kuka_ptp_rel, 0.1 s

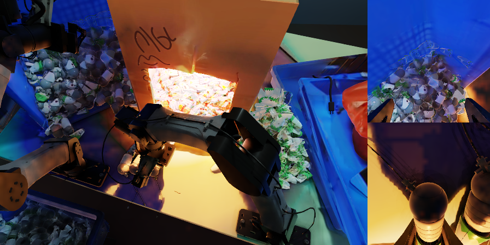R joints 75 120 89 -59 0 -98, 98 68 396, 0 -1 -100, 12 99 -1, 30. L joints 20 50 65 -47 14 11, 270 361 687, 86 4 -51, 3 -100 -2, 92. Camera -131 -88 1107, 47 15 -87, 30 -95 0

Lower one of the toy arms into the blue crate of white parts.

R: PTP_REL {A1 0.33, A2 -1.11, A3 0.75, A4 -1.50, A5 -0.01, A6 0.40}
R: GRIP(15.4)
